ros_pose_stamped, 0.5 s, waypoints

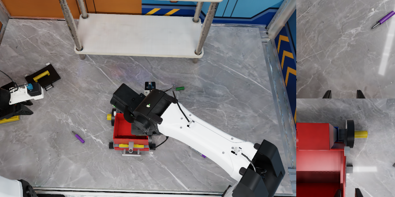R 226 -57 147, 25 -4 -97, 2 -100 5, 18. L 283 332 118, 11 -41 -90, -97 -23 -2, 30. Camera -43 -40 890, 43 -1 -90, 2 -100 2
right_pose: {position: {x: 0.2257, y: -0.0575, z: 0.1466}, orientation: {x: 0.991, y: 0.011, z: 0.128, w: 0.022}}
right_gripper: {position: 0.0176}
left_pose: {position: {x: 0.2831, y: 0.3325, z: 0.1177}, orientation: {x: 0.762, y: -0.609, z: 0.178, w: 0.129}}
left_gripper: {position: 0.0298}

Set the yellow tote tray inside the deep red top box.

right_pose: {position: {x: 0.2317, y: -0.0536, z: 0.1617}, orientation: {x: 0.988, y: -0.002, z: 0.153, w: 0.004}}
right_gripper: {position: 0.0191}
left_pose: {position: {x: 0.2954, y: 0.4201, z: 0.1022}, orientation: {x: 0.783, y: -0.616, z: 0.064, w: 0.052}}
left_gripper: {position: 0.0302}
